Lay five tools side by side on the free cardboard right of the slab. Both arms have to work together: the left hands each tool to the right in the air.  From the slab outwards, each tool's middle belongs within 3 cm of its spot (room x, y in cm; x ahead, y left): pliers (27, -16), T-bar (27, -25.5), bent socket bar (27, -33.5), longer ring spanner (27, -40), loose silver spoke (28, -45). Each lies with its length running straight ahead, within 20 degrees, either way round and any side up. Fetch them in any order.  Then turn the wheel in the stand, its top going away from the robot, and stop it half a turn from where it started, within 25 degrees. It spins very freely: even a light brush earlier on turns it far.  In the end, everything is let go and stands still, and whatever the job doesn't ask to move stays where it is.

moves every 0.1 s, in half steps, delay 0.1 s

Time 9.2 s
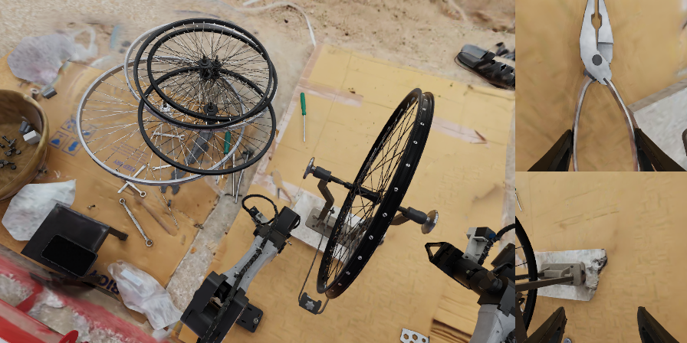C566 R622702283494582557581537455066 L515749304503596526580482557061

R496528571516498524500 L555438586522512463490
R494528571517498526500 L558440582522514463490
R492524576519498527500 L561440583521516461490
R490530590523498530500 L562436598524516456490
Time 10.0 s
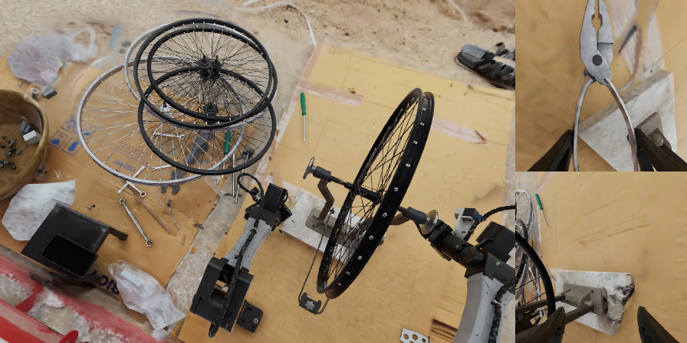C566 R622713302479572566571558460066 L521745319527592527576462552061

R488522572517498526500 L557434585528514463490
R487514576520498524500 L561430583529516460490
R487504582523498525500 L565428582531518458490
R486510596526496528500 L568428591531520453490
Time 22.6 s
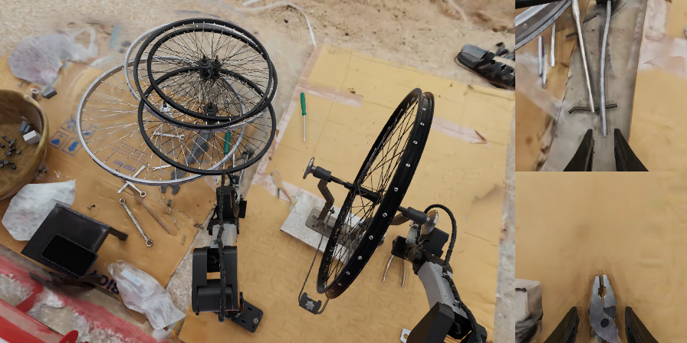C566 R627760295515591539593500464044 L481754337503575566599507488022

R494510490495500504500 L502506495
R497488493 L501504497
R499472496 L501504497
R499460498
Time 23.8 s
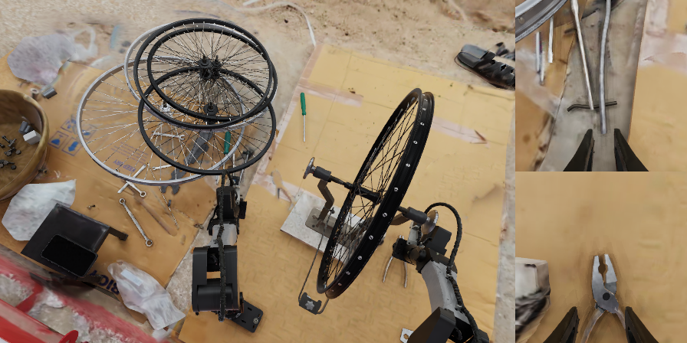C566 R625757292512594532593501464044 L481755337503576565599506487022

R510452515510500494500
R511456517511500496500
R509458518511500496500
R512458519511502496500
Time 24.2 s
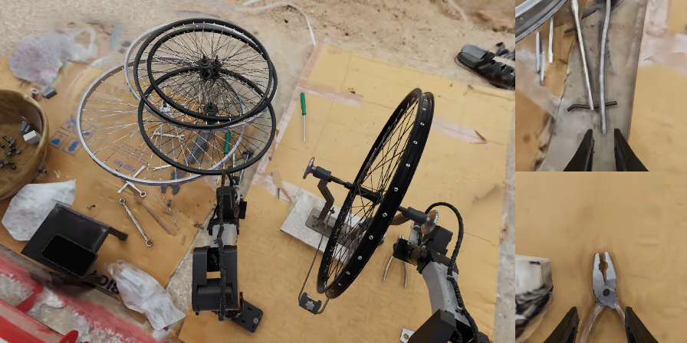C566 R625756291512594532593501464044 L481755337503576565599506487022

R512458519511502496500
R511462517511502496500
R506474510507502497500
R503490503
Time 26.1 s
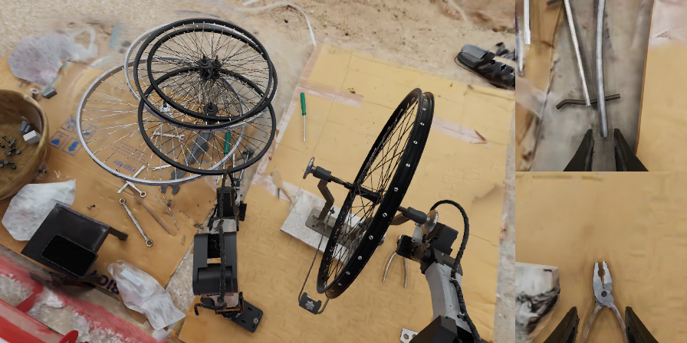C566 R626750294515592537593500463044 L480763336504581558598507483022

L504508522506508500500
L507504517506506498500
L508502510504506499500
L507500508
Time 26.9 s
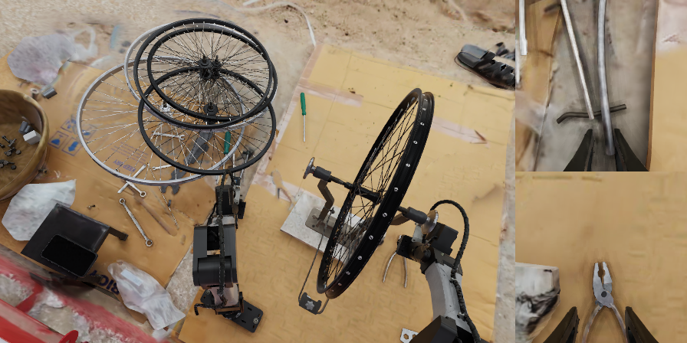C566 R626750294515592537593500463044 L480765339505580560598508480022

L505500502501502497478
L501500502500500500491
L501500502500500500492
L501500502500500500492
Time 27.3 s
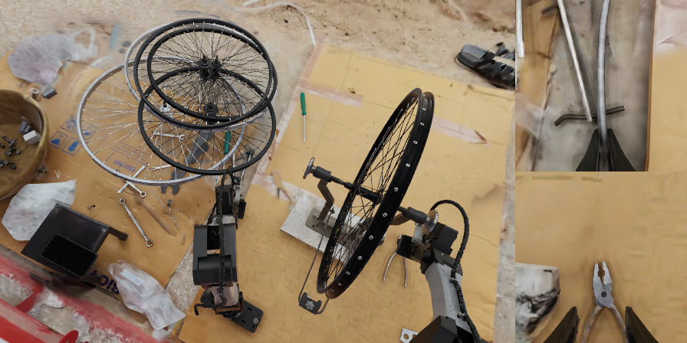C566 R626750294515592537593500463044 L480765339507580560598507480009

L500480504506500500492
L499460509511500500492
L500452504511500500492
L501446502511500500492
L501442504513500501492
L500442506515500500492
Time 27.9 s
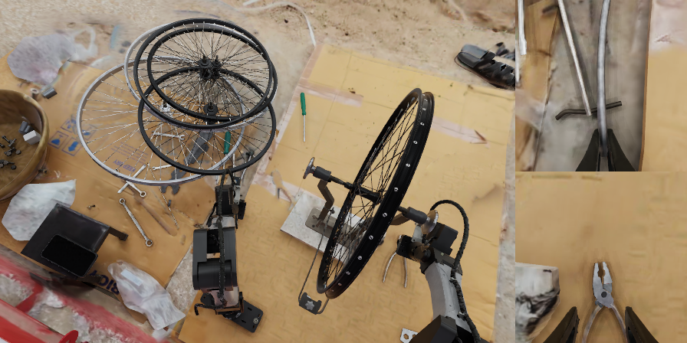C566 R626750294515592537593500463044 L480762337507580559598507480009

L499450509515500500492
L500458511515500500492
L501464513513500501492
L501466513515500500492
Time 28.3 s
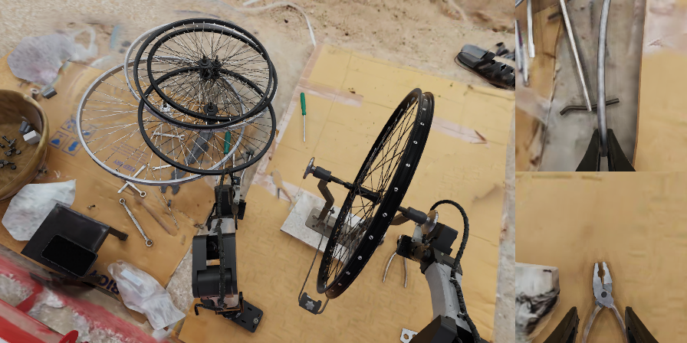C566 R626750294515592537593500463044 L480761337507580559598507480009

L500464515515500500492
L498462518515500500492
L499464520515500500492
L500474517513500499492
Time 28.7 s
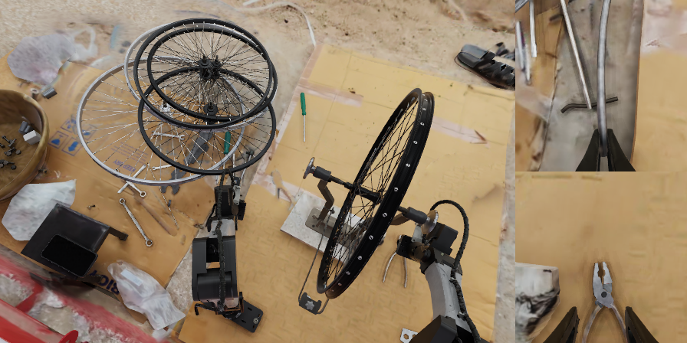C566 R626750294515592537593500463044 L480758337507579561598508480009

L499486513508500499492
L499494509
L501498504
hold
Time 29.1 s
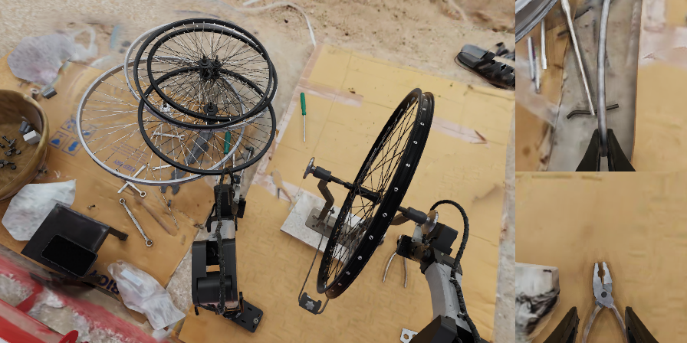C566 R626750294515592537593500463044 L480757338507577564598508480009

hold
hold
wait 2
R492492524511502511500 L526502496500508500492
R486484546521504522500 L551500493500516500492
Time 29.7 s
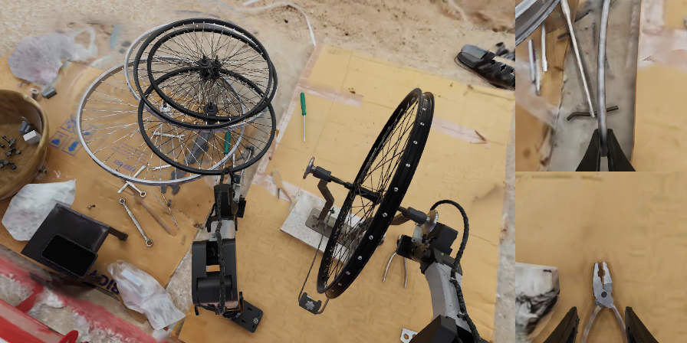C566 R626750294514592537593500463044 L481756339507576565598508480009

R480476568531506531506 L572500491500522500492
R477466582540508536507 L580498490500524500492
R473460588541508540505 L576496491500524500492
R469460590542508541500 L574496490501522502492
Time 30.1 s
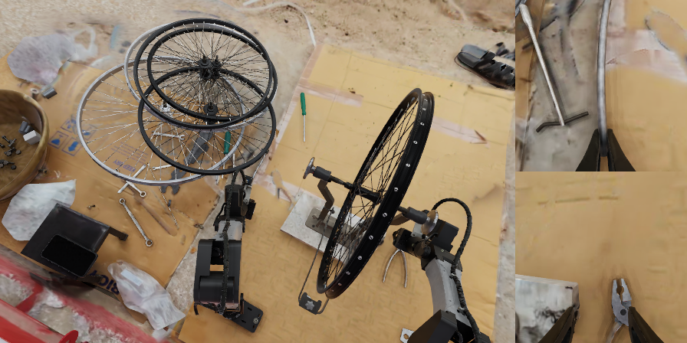C566 R623749302504588547591516461050 L492757337515576563594508468009

R469462590542508541500 L575488505497516486492
R469464590540506542500 L578480517493508472492
R476468570532504532500 L556478523493502472492
R477464572532504532500 L562480527489500466492
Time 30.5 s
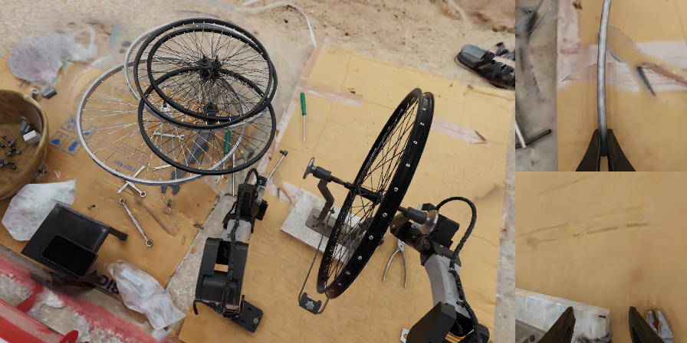C566 R620747312492579560583539461051 L504754338526574561591502458009

R472462576533502534500 L571490521483500462492
R475464568529500529500 L563498514483502468492
R472464571531498531500 L570494513482502464492
R469464575533498534500 L573488516480502461492
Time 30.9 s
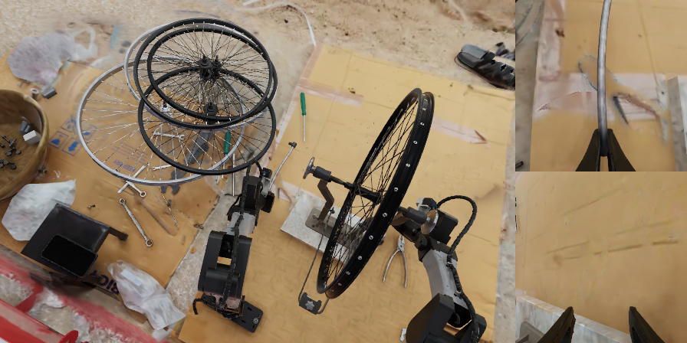C566 R618746321483570569575555463051 L513751342538571559590486458009

R476464563529498529500 L563490518485502467492
R473462569530496531500 L570484520483502464492
R470458572531496535500 L575482522482504460492
R476460563528496528500 L565484522487502467492
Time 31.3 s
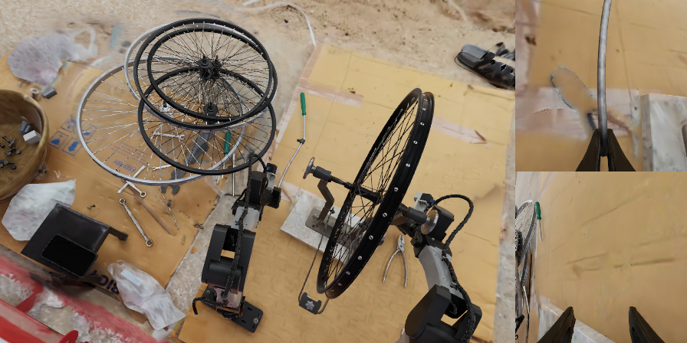C566 R615744330474558577564571469051 L523749344552567553585466460009

R474462564528494532500 L570478526488504464492
R472460565529492536500 L577474526486504460492
R478460558526494528500 L566478525487504467492
R473460556526492533500 L571476528486506465492
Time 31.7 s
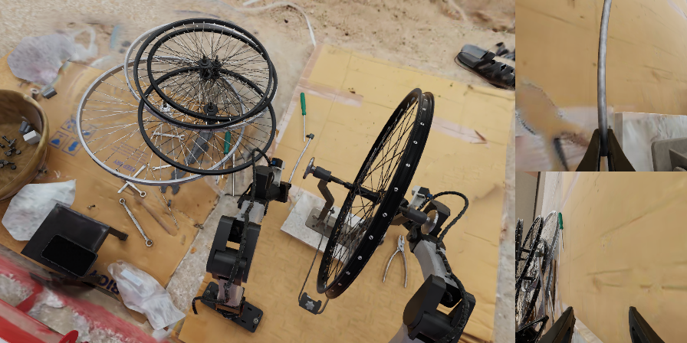C566 R613744337467547582553581475051 L532746347562561549578452461009

R470458559527490535500 L576472530485508461492
R474458553526490528500 L566478525487506468492
R466460550523490532500 L572476525486508465492
R458458547523490536500 L578474523485508461492
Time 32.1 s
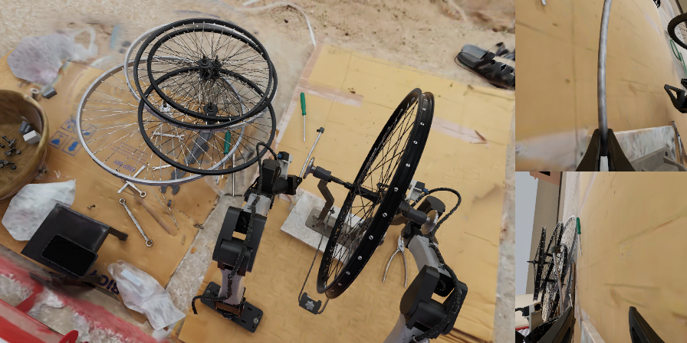C566 R610743345459534585539590483051 L542743351572553544568437464009

R465456542523490530500 L565478524487508468492
R459458538521490531500 L572476523486508465492
R453456534520490533500 L576472524483510462492
R451454534518490536500 L588472526480512456492
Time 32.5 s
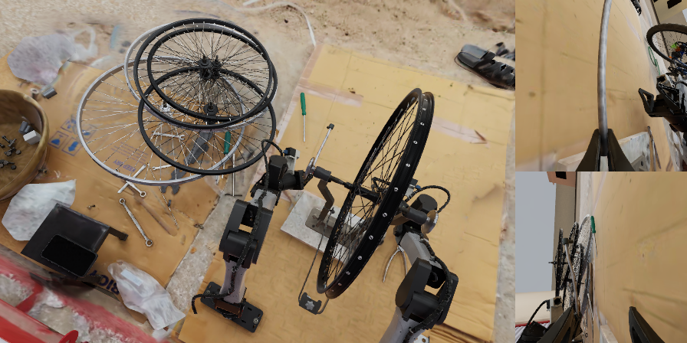C566 R605741350453522586524596489051 L551740354582544538556424468009

R448456531518488536500 L592472521477514453492
R455456527516490530500 L591476507473514455492
R463458521514492525500 L588476500472514455492
R475458514513494516500 L579480488471512460492
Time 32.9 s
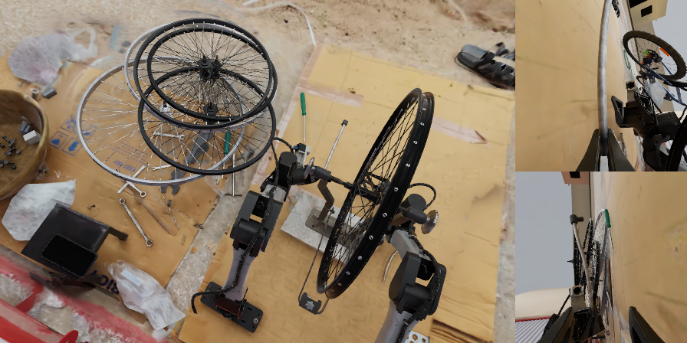C566 R598740354448509585506600493051 L565738356591530528537410477009

R483462511513494510500 L572482482470512462492
R488470507513496506500 L562486478472510468492
R491476506510496503500 L557490480476508471492
R491482504509496501500 L545490484482506475492
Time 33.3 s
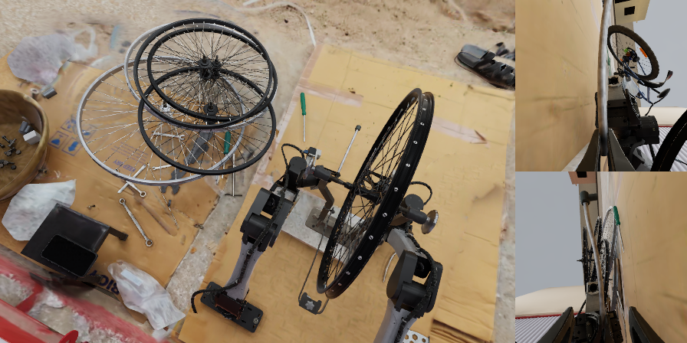C566 R596737356447504585500600495051 L576737352597518519520402491009

R491484504508496499500 L537492490486504480492
R491484504507496497500 L525492497492502484492
R491488504506496498500 L519494503496500489492
R480492514 L514496507499498492492
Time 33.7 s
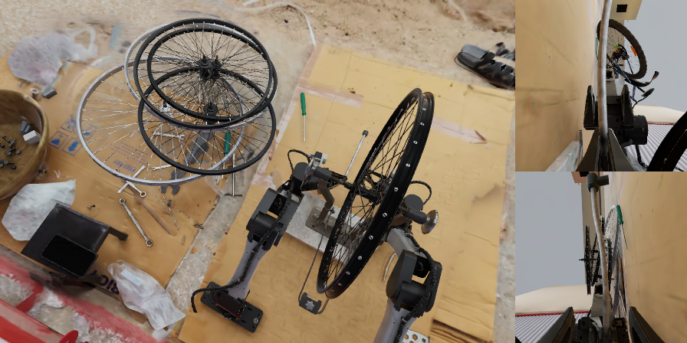C566 R596735356446502584499600498051 L581736349598510515510401501009

R475498523 L510500509
R470506527 L507506508
R480512519 L506508510
R490514517 L506510510
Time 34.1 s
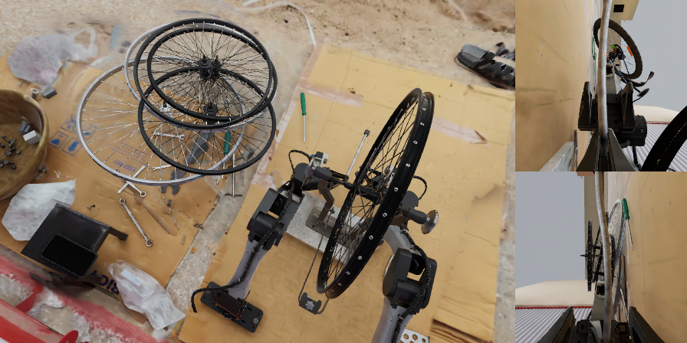C566 R590734359443500582500600501051 L581735349599509514509400502009

R498512518496508501500 L506510509
R502512521496508501500 L506510509
R499512520494508502500 L502506506
R497514519494506500500 L502500506
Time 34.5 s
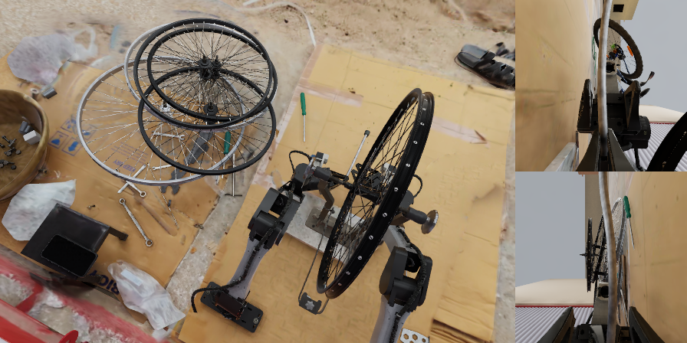C566 R588734361443499582501600502051 L582737349599509514508400502009

R496514517492506501500 L500496504
R498514516494506500500 L500496504
R501516513494508500500
R506516510494508500500
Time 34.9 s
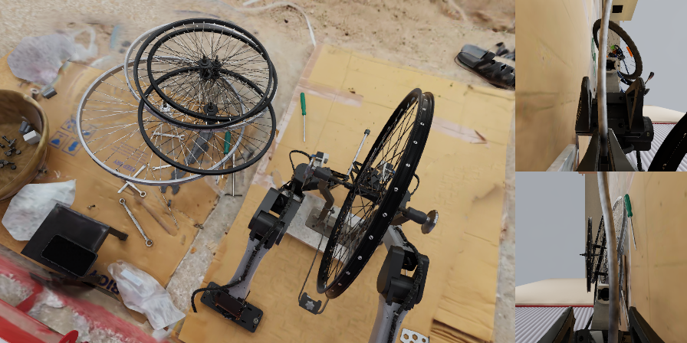C566 R586734363443499582501600502051 L582736349599508515508400501009

R509516507494508500500
R511514506494506500500
R511514506494506500500
R510514504494506500500
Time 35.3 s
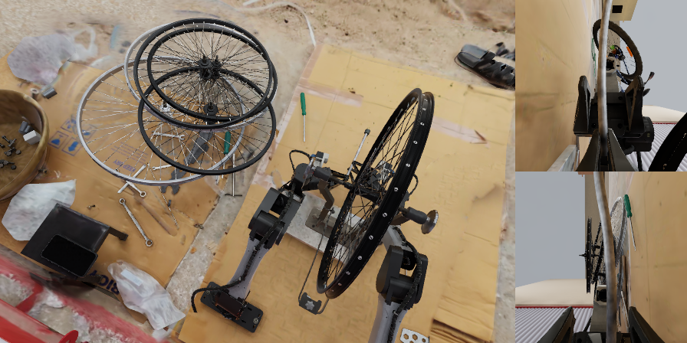C566 R586735363443499582500600501051 L582736349599508515508400501009

R510512503496506500500
R507510502
R504506500
R502504499
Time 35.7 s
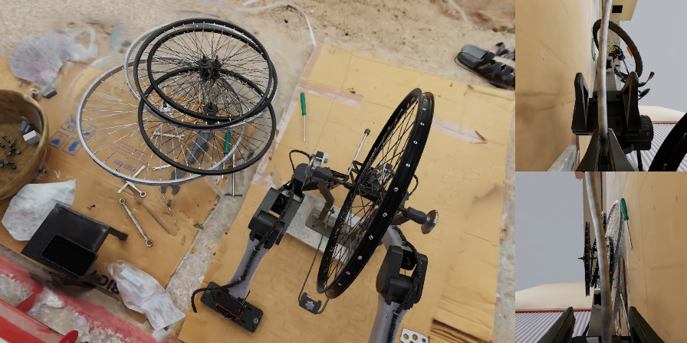C566 R586736364445501584500600499051 L582736349599508515508400501009

R502504499
hold
hold
R499502498500500500460
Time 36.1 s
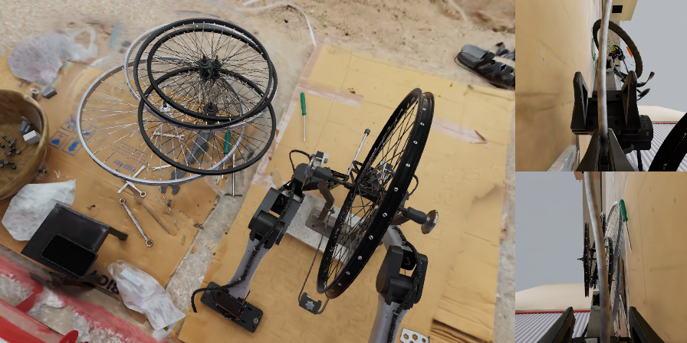C566 R587736364445501584501600499051 L582736349599508515508400501009

R499502498500500500460
R499502498498500501467
R499500498501500502488
R499500498501500502491
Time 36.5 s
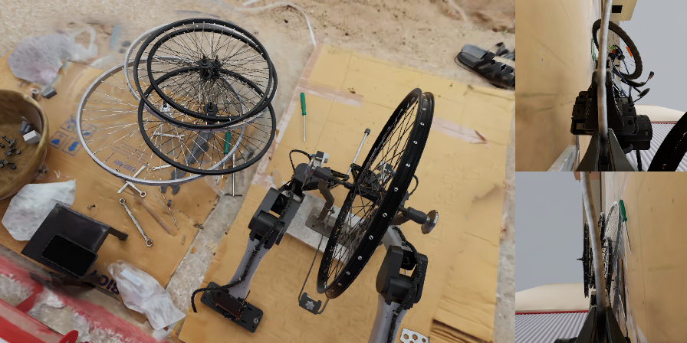C566 R587736364446501584501600499010 L582736350599508515508400500009

R499498498501498502491
R499500498501498502491
L499502498500500500526
L499502498500500500526
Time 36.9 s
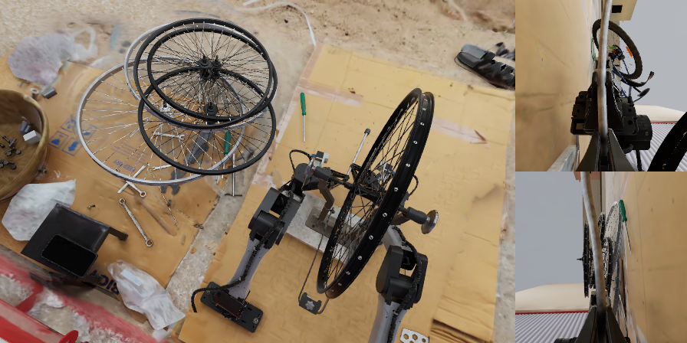C566 R587737364446501584501600499010 L582736350599508515508400500011

L499502498498500501520
R500486500 L499508498
R501480502505500496491 L499508498
R500480500505500496491 L499508498
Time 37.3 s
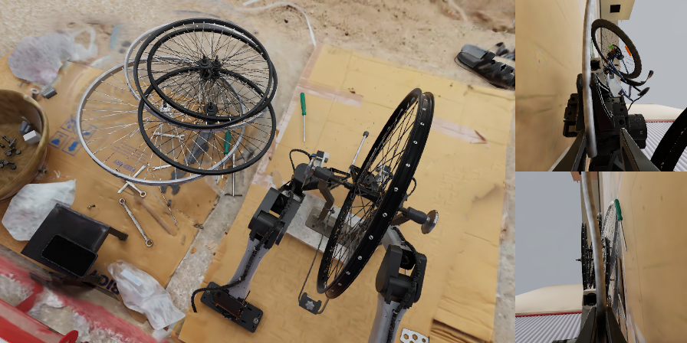C566 R587739364446502584499600496010 L582735350599507515507400498034

R525476486504500490491 L471506509500500504496
R550472469504502483491 L445504518502500506500
R557470465503502481491 L436502519506500504500
R580454464503506471491 L436486538522496506486
R591432468507508458491 L449474544534498510486
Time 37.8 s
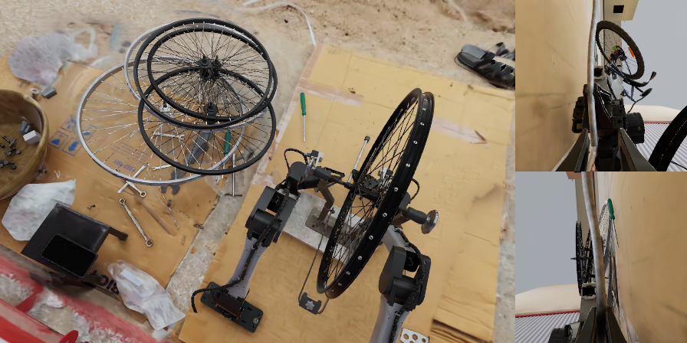C566 R591743360446507584502600493010 L576738353598509517510400498027

R560422478511504461491 L475472525530504510493
R550416469511502457491 L482468526533506513491
R550430459505500453491 L483468528537506518491
R538450461502500461491 L484474524530504516500
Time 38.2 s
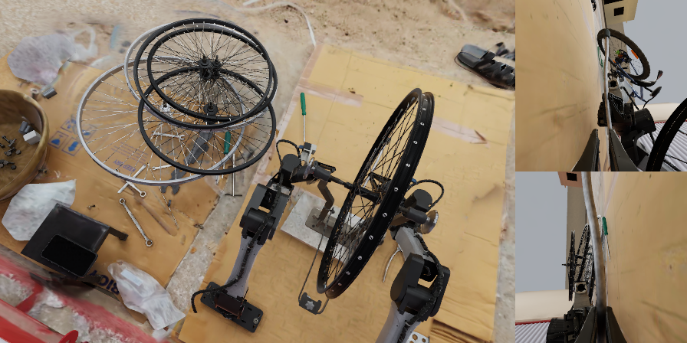C566 R603738355452516586518598492010 L571737359597512519515403484009

R543460451498502462491 L472480522529502519493
R553468438495504461491 L469488514526502522493
R550472435492506464491 L472490511524502523500
R550468431492506462491 L469490508525502525500
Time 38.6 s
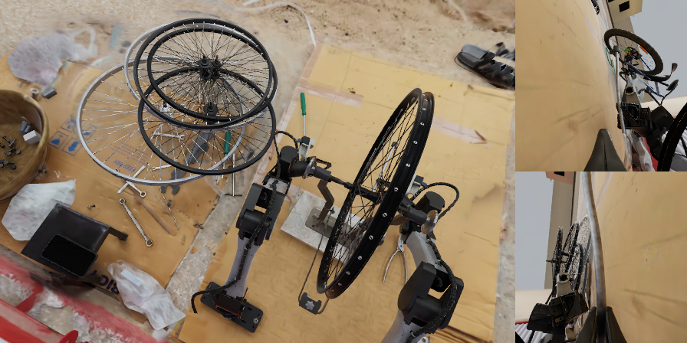C566 R609738348455527585533593488010 L567736363596518521524408470000

R548466425492506462491 L465492505524500527500
R544470420492504462491 L463494504523500530500
R545476418489504461491 L458498502521500532500
R546482415487504462491 L456502498521500532500
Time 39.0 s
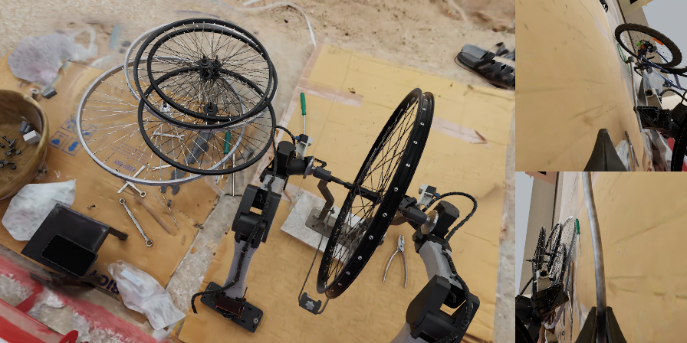C566 R616738336463539584546586480010 L563737364593528523535415460000

R543486412486502465491 L453506495520498533500
R540488411484502465491 L451508489518500534500
R537490410484500465491 L448510484515500537500
R535490409484500465491 L445516476513500538500
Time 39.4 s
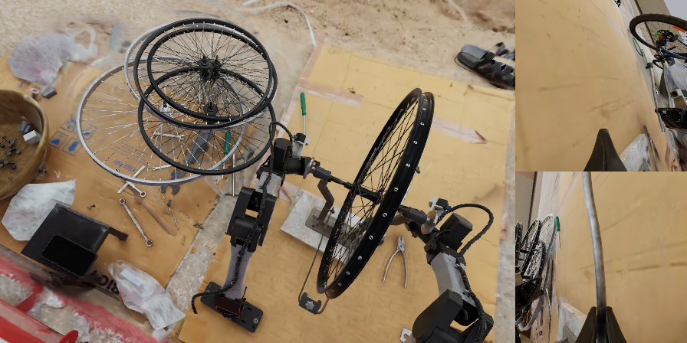C566 R623740323472552581558576471010 L557738364588539527548426452000

R535492409483500468491 L441520472511500539500
R534494407483500468491 L440524468508500538500
R535494409481500469491 L438526469507502538500
R534496407481500469491 L436524469507502538500
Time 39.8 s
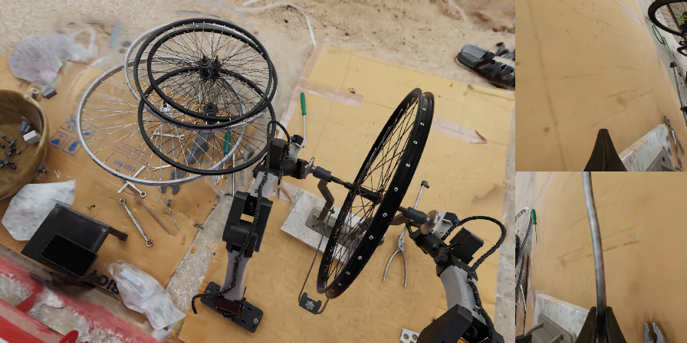C566 R629743310481563576567564463010 L550740362580551531559440446000

R534496407481498469491 L435522467507502538500
R533498405479498469491 L437520465507502538500
R533498405480498471491 L436518463505504539500
R532500406478498472491 L435518466505504539500
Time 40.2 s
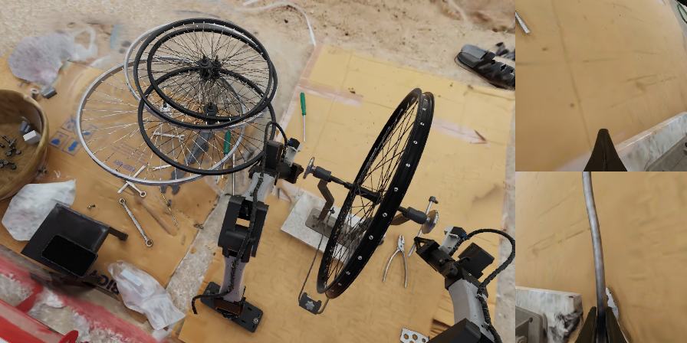C566 R635746296491572569575551456010 L542742360571562534568454443000

R532500406478498472491 L432518464503504540500
R530500407478496472491 L431520463503504540500
R529500405476496473491 L431518463501504540500
R529500405476496473491 L431516463501504540500
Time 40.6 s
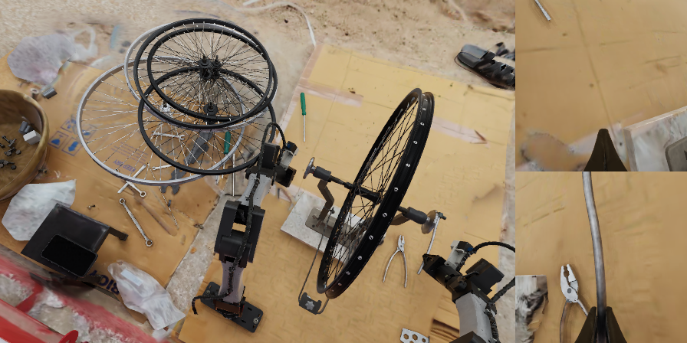C566 R642750281502580559580534451010 L533744357557573536574472439000

R531500404476496473491 L430514463501504540500
R529500405477496475491 L429514462500504539500
R530502407475498475491 L429514462498506539500
R530504407475498475491 L424512461499506541500
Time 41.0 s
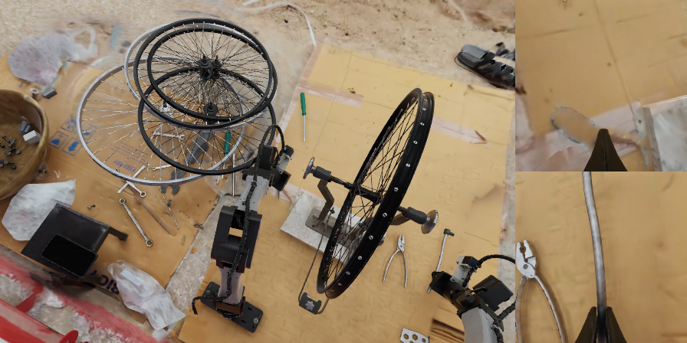C566 R648753267513586550584518448010 L524745354544581538576488436000

R529508409475498475491 L420512461499506546500
R524504424480496478491 L429510462498506539500
R519512450487496484491 L422512460498506544500
R513518473493496488491 L414514457498506548500
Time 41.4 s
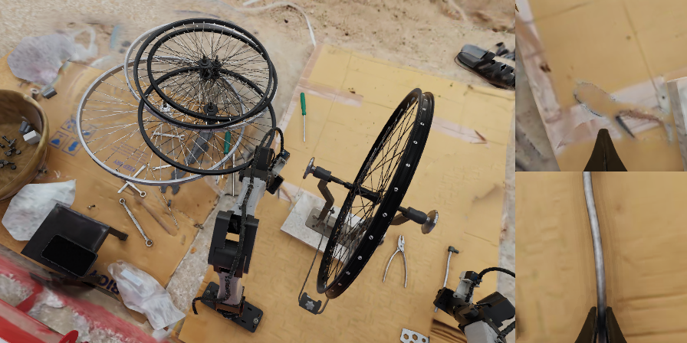C566 R651757254520590539585505447010 L515745352529587540575505434000

R509520490498498490491 L404514454497508553500
R504526494 L400514454496508555500
R502522495 L400518460494510556500
R500516496 L402522464491510558500
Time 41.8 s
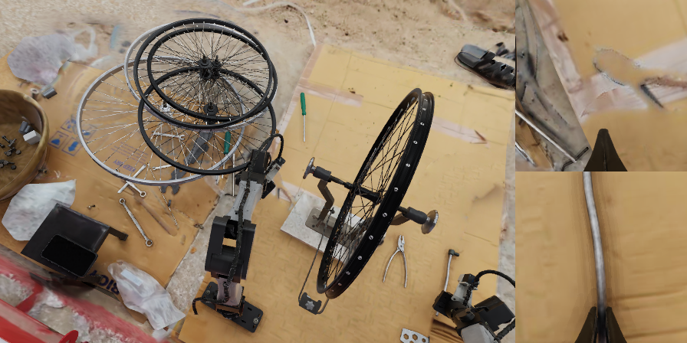C566 R653759254524589540586500449010 L505747349512590541569522431000

R497510493 L405530473487510559500
R493508492 L408536479484510558500
R493508492 L409548482480510557500
R493508492 L411558486475510557500
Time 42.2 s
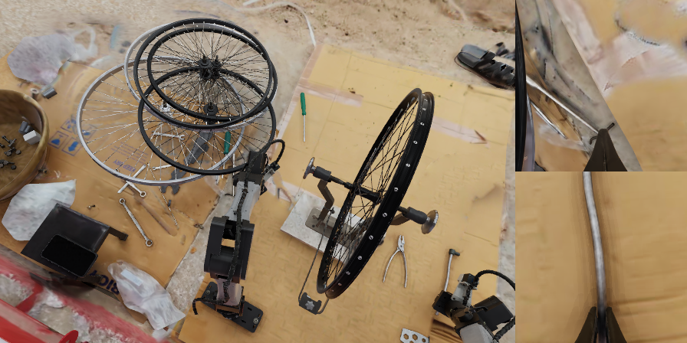C566 R653760254525588540586499449010 L492750349488591540555540427000

R493508492 L432544486478506543500
R493508492498500505519 L455524485485504527500
R493508492498500505519 L474508484489500515500
R491508495498500505516 L483506485490498508500
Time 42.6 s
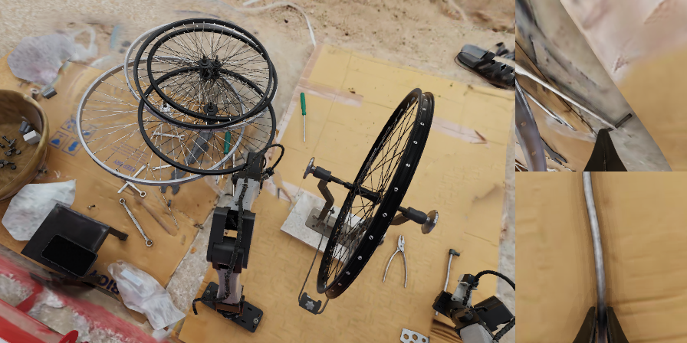C566 R654760253525588540586499449020 L485754349475590536546544423000

R490506497 L487508484491498506500
R488506498 L488510481491498504500
R491504499 L491512482491498504500
R494484500 L492510484493498503500
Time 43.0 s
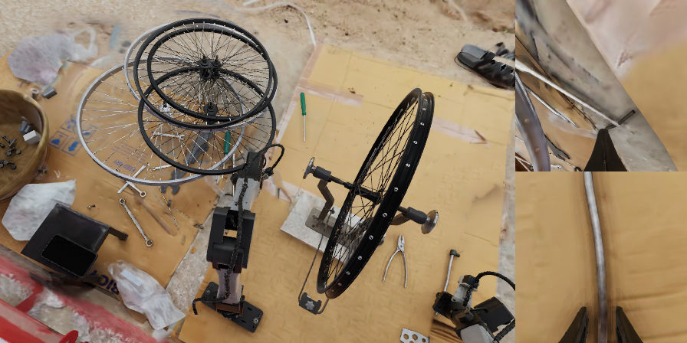C566 R653761253524589539586500448028 L484754348473590535545544422000

R496470501 L496508489494498502500
R499458503 L498506494
R505446507 L499504496
R508440510504500494500
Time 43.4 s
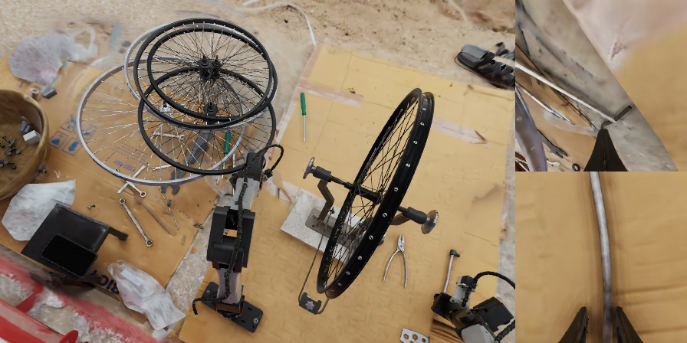C566 R651761251520591537586503448028 L483755347472590532545542421000

R513438512505500491500
R515440511505500491500
R514444509505500491500
R513444510505500491500
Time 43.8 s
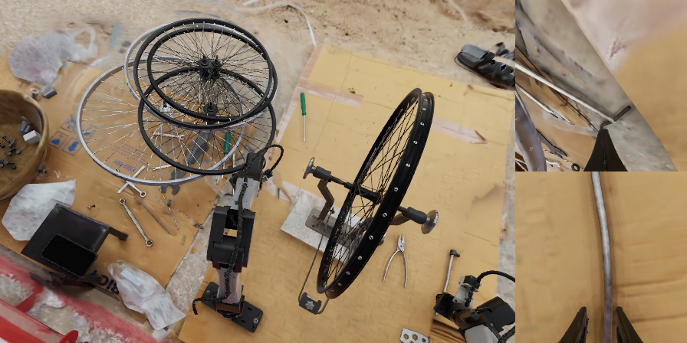C566 R651757251519591537586503448028 L483755347472590532545542421000

R513444510505500491500
R515448511506500489500
R515454511506500489500
R515458511506500489500
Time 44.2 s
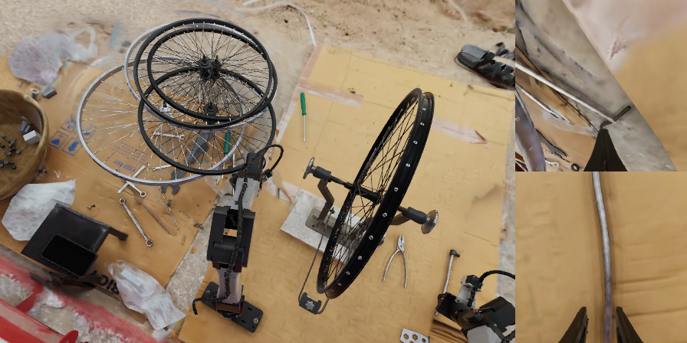C566 R651755251519591537586503448028 L483755347472590532545542421000

R513460512507500491500
R515460511506500489500
R515460511506500489500
R515464511505500491500
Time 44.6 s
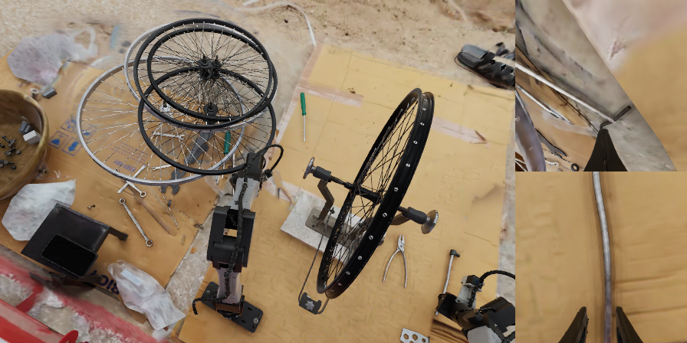C566 R651753251520591537586502448028 L483755347472590532545542421000

R512476508504500494500
R504492505
R497504499
R497504499
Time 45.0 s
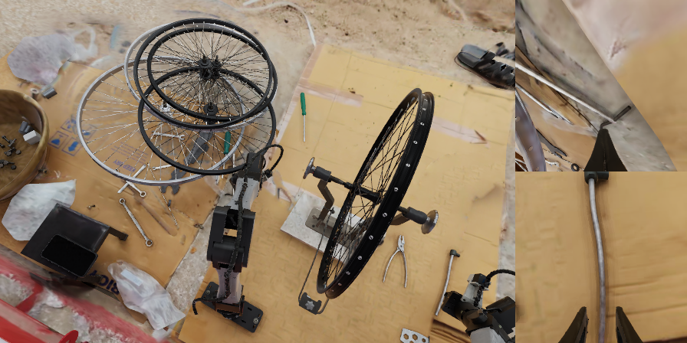C566 R653749253524589539586500448028 L483755347472590532545542421000

R497504499
R496504500
R496504500
R496504500
R497504499
R497504499
R497504499
R497504499
R497504499 L495522504499502498500
R497504499 L488542507497506499500
L488552507497506497500
L494554507495508498500
L502542506499506496500
